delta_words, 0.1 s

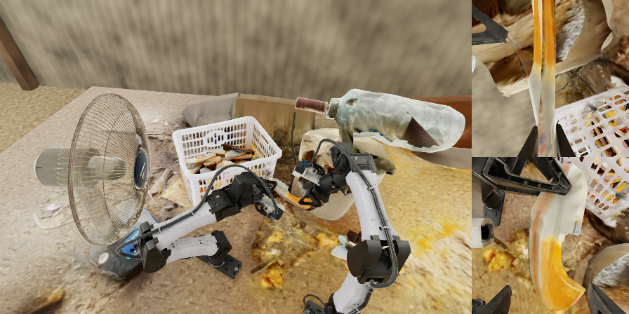R 242 665 537, -53 81 24, 43 1 90, 70. L 141 680 593, 74 29 61, -37 93 2, 14. Camera 951, 0 67 74, 100 0 0

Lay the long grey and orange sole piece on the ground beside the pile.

R left 18 down 19 away 4 tipnear 3 cw 1 close 1 L down 2 near 1 tipaway 0 close 14
